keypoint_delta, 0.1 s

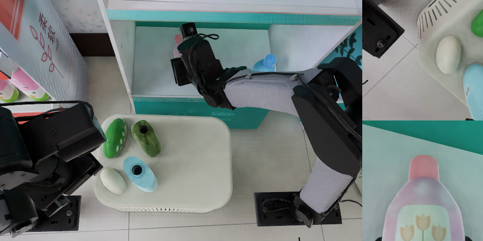R 52 665 396, -21 66 72, 95 -2 30, 61. L -165 531 45, 10 99 -12, 69 2 72, 65. Camera 703, 5 95 31, 100 -5 0

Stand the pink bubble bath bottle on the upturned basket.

R506450446541491519463494492 L500500500503500503497500497
